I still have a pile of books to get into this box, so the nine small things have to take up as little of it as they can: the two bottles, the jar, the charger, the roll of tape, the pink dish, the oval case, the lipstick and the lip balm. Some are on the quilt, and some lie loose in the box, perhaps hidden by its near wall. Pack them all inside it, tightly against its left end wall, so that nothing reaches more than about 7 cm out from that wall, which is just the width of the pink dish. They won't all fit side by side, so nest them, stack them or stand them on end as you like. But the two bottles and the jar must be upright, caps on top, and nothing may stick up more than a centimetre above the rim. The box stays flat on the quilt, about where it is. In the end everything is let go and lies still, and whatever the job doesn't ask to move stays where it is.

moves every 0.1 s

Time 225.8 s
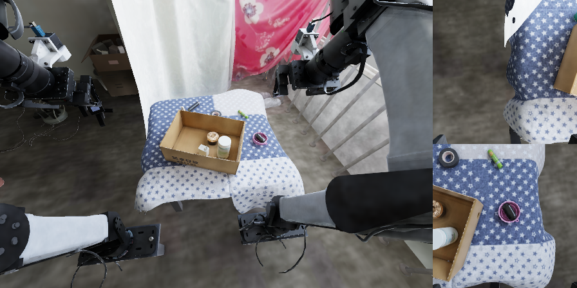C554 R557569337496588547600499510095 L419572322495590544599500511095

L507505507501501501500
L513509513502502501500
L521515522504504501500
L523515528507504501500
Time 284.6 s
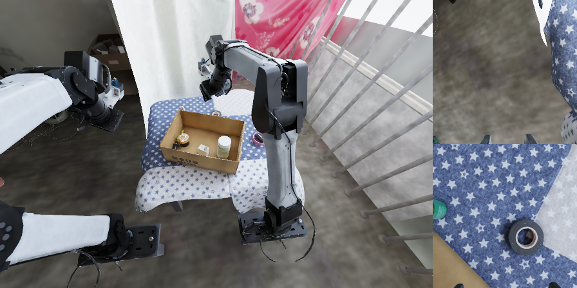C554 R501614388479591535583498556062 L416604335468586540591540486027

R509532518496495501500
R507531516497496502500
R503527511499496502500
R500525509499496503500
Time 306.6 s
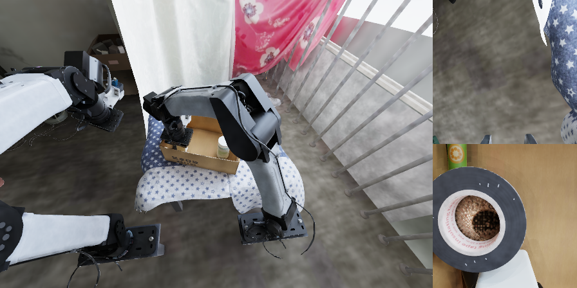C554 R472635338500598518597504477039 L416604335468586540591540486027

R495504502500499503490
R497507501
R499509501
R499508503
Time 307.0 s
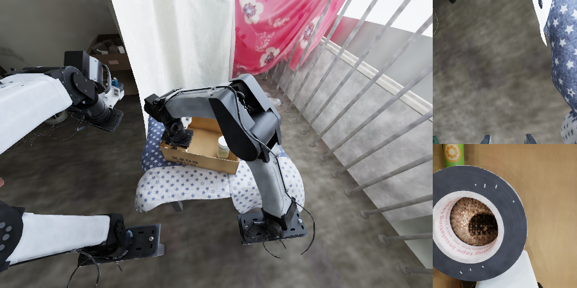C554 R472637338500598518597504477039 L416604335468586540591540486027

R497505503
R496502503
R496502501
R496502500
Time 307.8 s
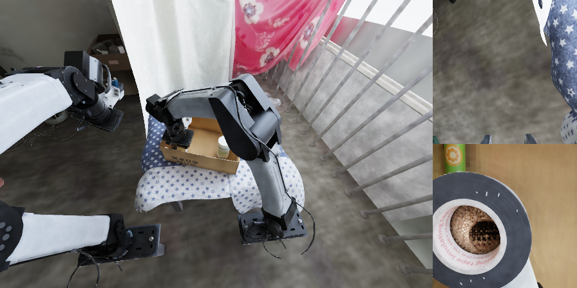C554 R472638339499598518597506477039 L416604335468586540591540486027

hold
hold
hold
hold
hold
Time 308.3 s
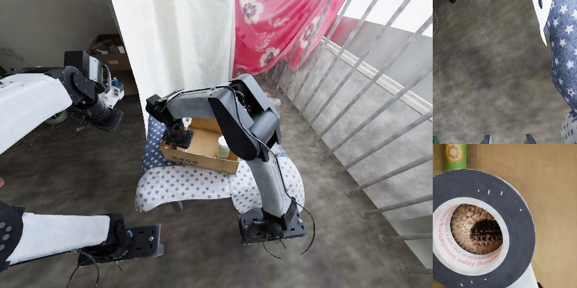C554 R472638338498598518597506478039 L416604335468586540591540486027

R500499500500500500514
R499499500500501500514
R500499501500501500510
hold
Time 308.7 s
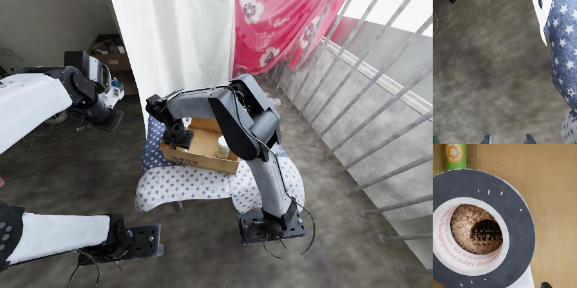C554 R472638338498598518597506478051 L416604335468586540591540486027

hold
hold
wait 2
R497493502501500501500
R496488503502500502500
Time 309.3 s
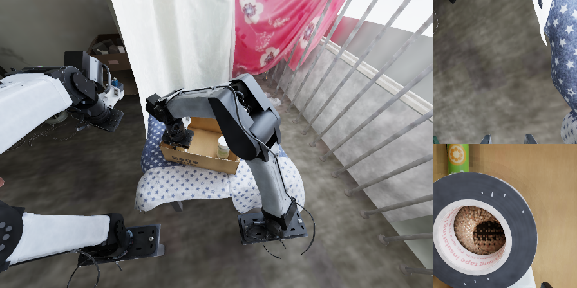C554 R471637339498598518597506478051 L416604335468586540591540486027

R497478504
R500470505
R505453507
R510441508
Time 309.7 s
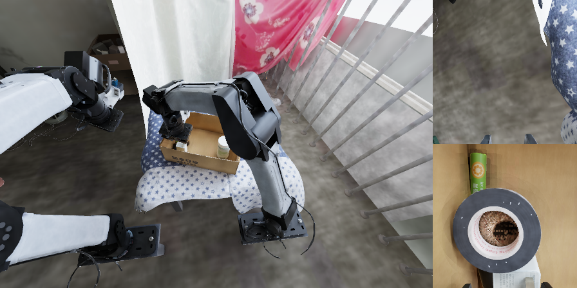C554 R470630342496598519597508477051 L416604335468586540591540486027

R526437507
R541438505
R552453500
R552465498500497498500
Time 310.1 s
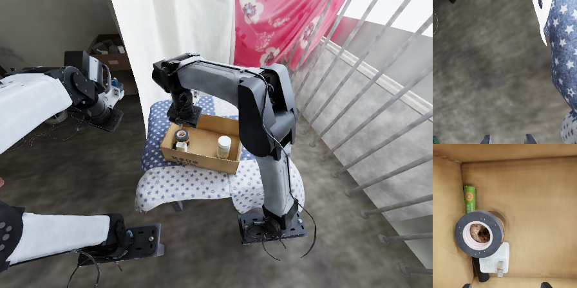C554 R479616346497598519596508474051 L416604335468586540591540486027

R548477496500496499500
R532489492499495498500
R532494494499495499500
R534495496500495500500
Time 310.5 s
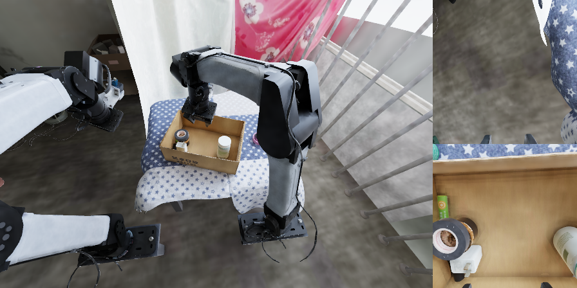C554 R493612347500598518597505474051 L416604335468586540591540486027

R542494497501496501500
R531490500503497502500
R528489501504496503500
R530492500503495502500
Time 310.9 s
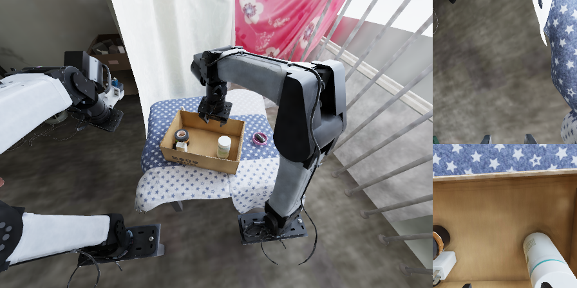C554 R506612348500599517596504474051 L416604335468586540591540486027

R538495499502495502500
R530494500503496502500
R529493500504496501500
R529494500505495501500
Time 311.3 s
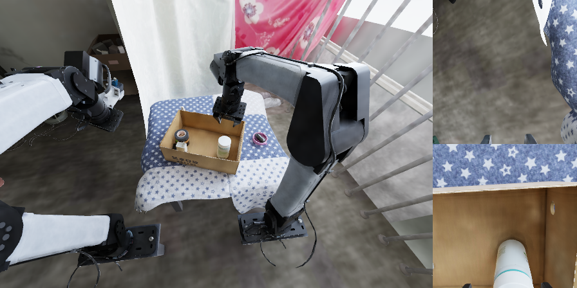C554 R517612348501599516596504473051 L416604335468586540591540486027

R536495500504495501500
R531494501504496501500
R530494502507494500500
R531495501510491499500
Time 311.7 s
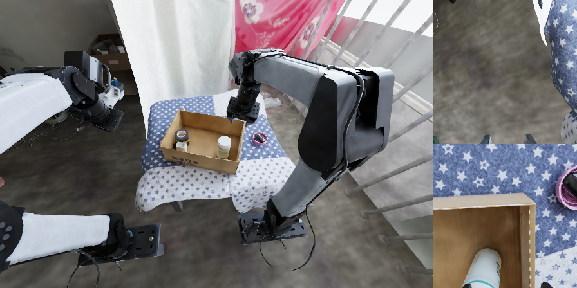C554 R529612349501598518596504474051 L416604335468586540591540486027

R537496501512491498500
R528494504511492498500
R527496507513491498500
R529501508514490497500
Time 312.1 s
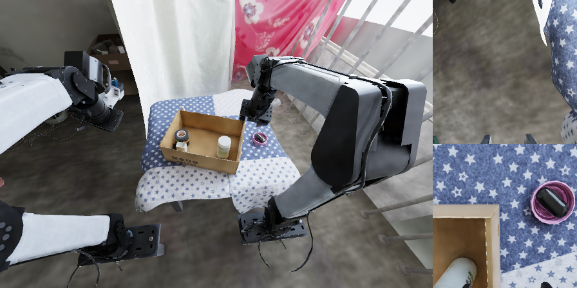C554 R540613349502597525598504478051 L416604335468586540591540486027

R537504506516490496500
R537509510517490496500
R530514513518489496500
R524518515518488496500
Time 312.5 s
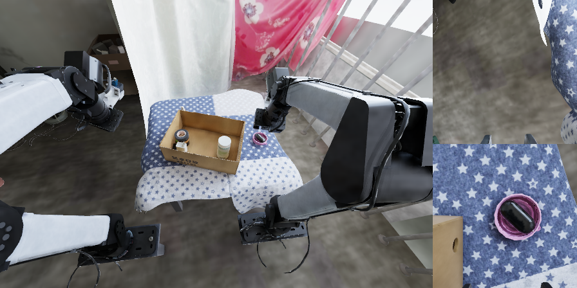C554 R553618348505594533598501482051 L416604335468586540591540486027

R516512515516489497500
R508508517515491497500
R501506518514492498500
R498509514512493499500
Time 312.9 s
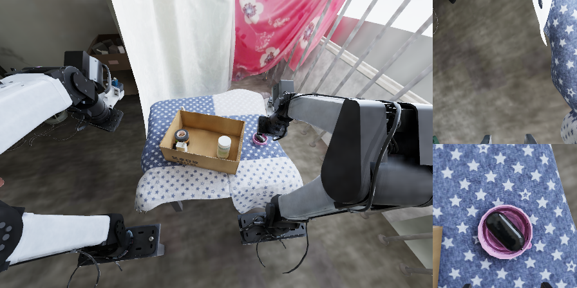C554 R558627350505591541599500488051 L416604335468586540591540486027

R499510511510495499500
R499509510509496500500
R499508509507497500500
R499507507506497500500
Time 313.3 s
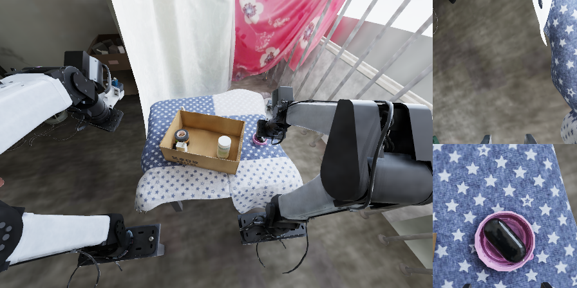C554 R558630351505589545600500490051 L416604335468586540591540486027

R499507506506497500500
R499507505505497500500
R499508504505497500500
R498506504505497500500
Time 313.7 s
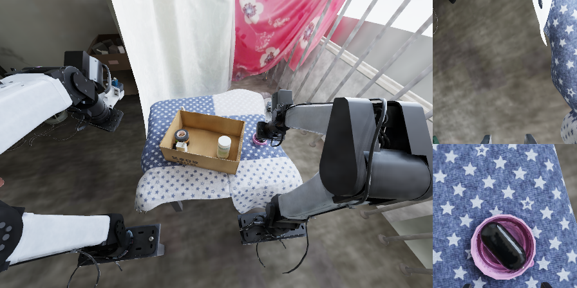C554 R559633352505589546600499491051 L416604335468586540591540486027

R498503503504497500500
R497500504504498500500
R497499504504498500500
R497499503503498501500
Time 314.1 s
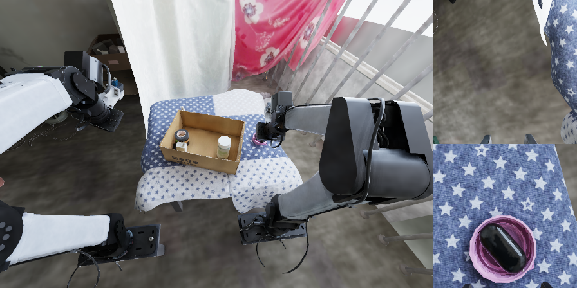C554 R559634352505588547600499491051 L416604335468586540591540486027

R497499502503498501500
R497500501502498501500
hold
R499498501
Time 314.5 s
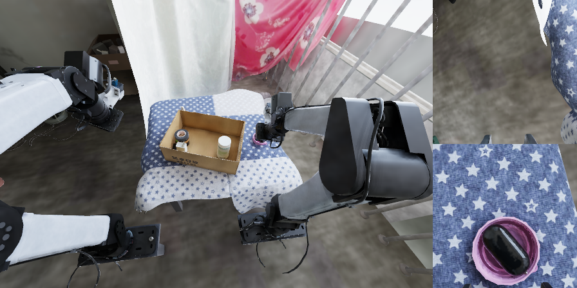C554 R558634353503588548600500493051 L416604335468586540591540486027

R500498501
R500498500
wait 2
R501498500
R501498500
hold
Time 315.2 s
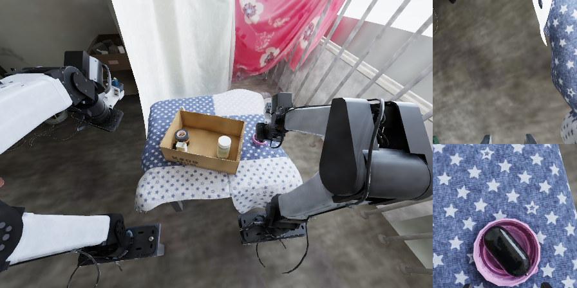C554 R558634353503587549600500493051 L416604335468586540591540486027

hold
hold
hold
hold
R501508504500500499531
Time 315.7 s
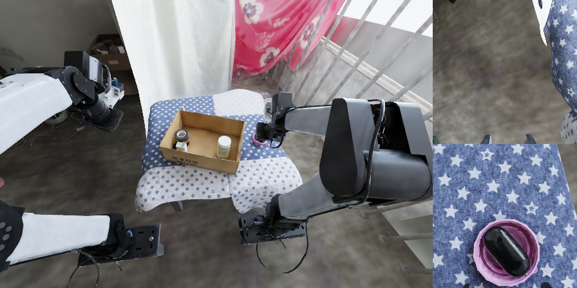C554 R558633353503587549600500493051 L416604335468586540591540486027

R502514507500500499531
R502515508500500499516
R502520507
R502518507
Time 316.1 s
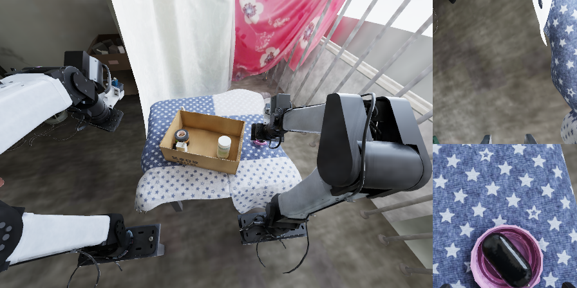C554 R558637355503587549600500493081 L416604335468586540591540486027

R502517507
R502516506
R502515505
R502514505
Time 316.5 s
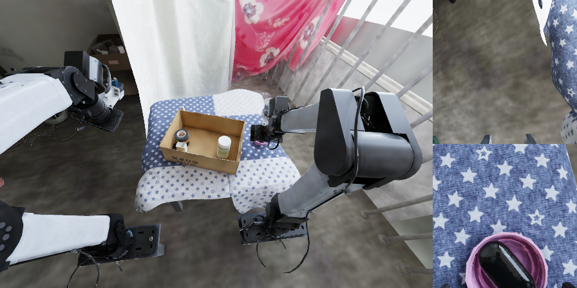C554 R558640356503587550600500493081 L416604335468586540591540486027

R502515505
R502514505
R502512503
R501509501
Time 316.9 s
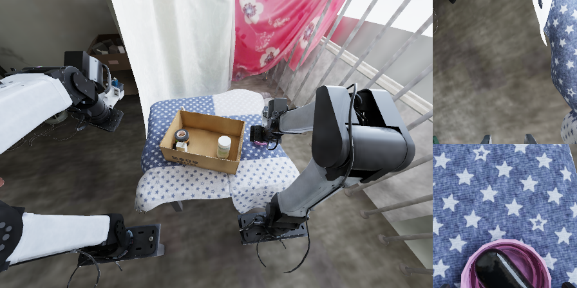C554 R559642357503587550600500493081 L416604335468586540591540486027

R501507501
R501507500
R501508500
R500507499
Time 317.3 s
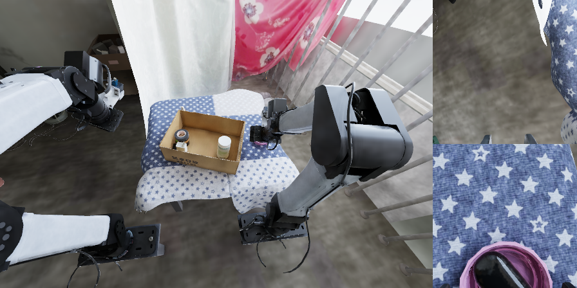C554 R559643358503587550600500493081 L416604335468586540591540486027

R500505499
hold
hold
hold
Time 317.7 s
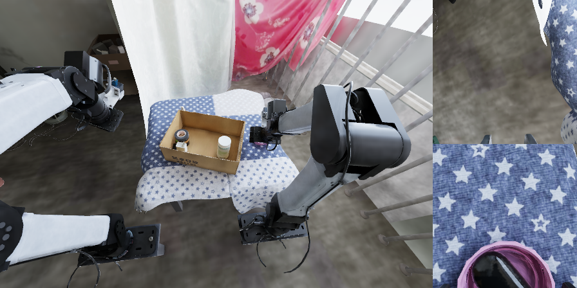C554 R559644357503587550600500493081 L416604335468586540591540486027

hold
hold
R500500500500500500470
R500500500500500500470
R500500500500500500484
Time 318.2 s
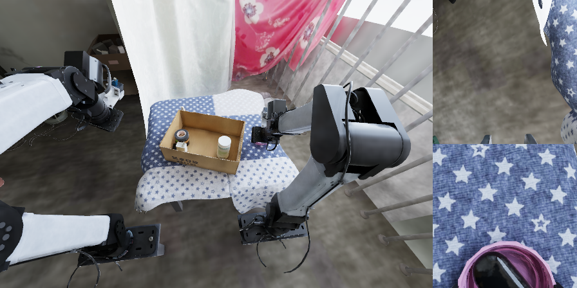C554 R559644357503587549600500493065 L416604335468586540591540486027

R500500500500500500487
R500500500500500500487
R500500500500500500487
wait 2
R499494504501500500490
R498489507503501500490
R498478505
R499467503
R497447500503497500490
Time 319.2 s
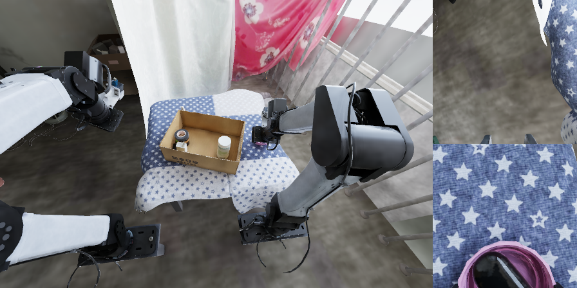C554 R559643357503587548600500493065 L416604335468586540591540486027

R496431499504493500490
R491422496503485500490
R487422490501479500490
R473433484497474500490
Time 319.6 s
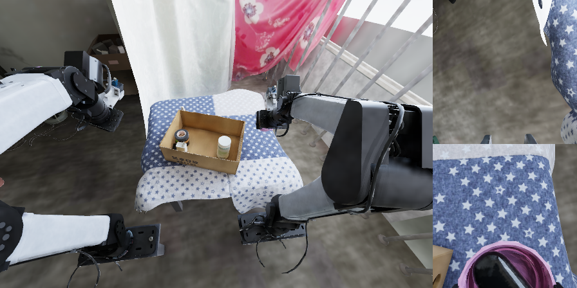C554 R557618358498584554600498506065 L416604335468586540591540486027

R462443480495472500490
R452463481495473501490
R446478484496474501490
R449487487497478502490
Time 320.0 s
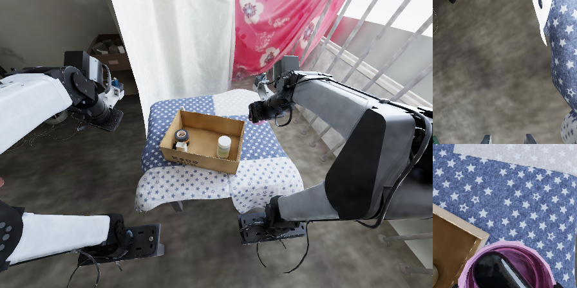C554 R544608355486586548595498530065 L416604335468586540591540486027

R452488492499480502490
R452488498502481502490
R456490501502482502490
R455492501502482502490
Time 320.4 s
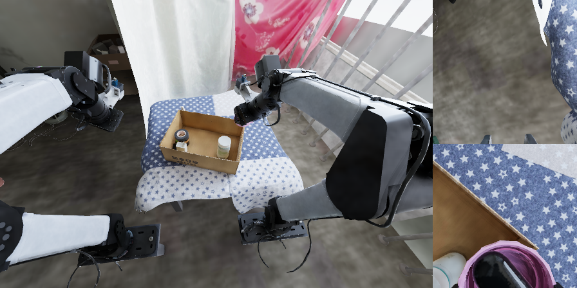C554 R531609353478587543588499548065 L416604335468586540591540486027

R454491503503482502490
R454489503503482503490
R452489503503481503490
R452489504504481503490
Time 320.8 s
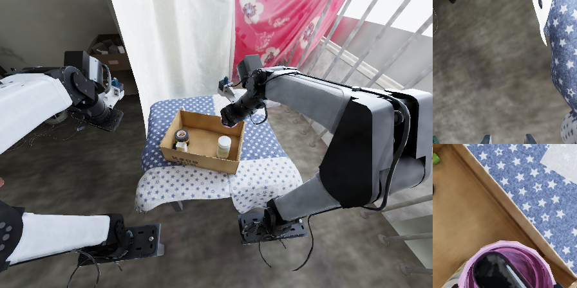C554 R518610353471588537578499563065 L416604335468586540591540486027

R453490503504482503490
R451491502503482504490
R450492502503482504490
R451492503503482504490
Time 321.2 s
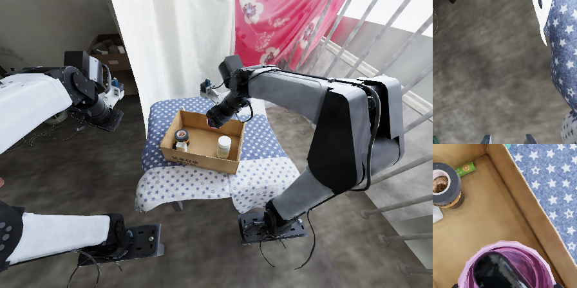C554 R506611352465588532567499574065 L416604335468586540591540486027

R450493502503482504490
R450494502503482504490
R450495501503482504490
R450498501503484504490
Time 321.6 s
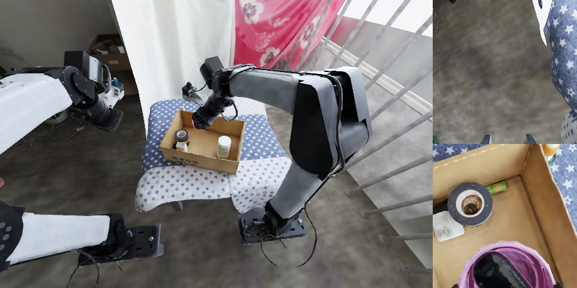C554 R490614352460588525552499585065 L416604335468586540591540486027

R450500501503486504490
R454500502503488504490
R459505502502492503490
R465507502502495503490
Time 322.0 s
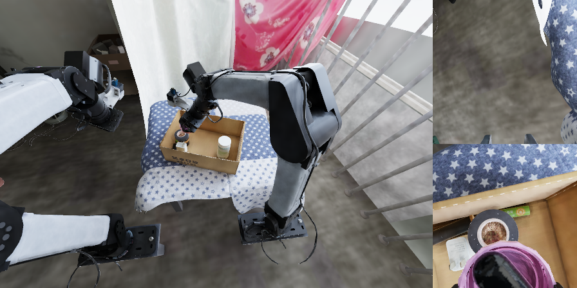C554 R478619352458588521542499591065 L416604335468586540591540486027

R471508502502497503490
R478507503502499503490
R484506504502501503490
R488505504501501503490
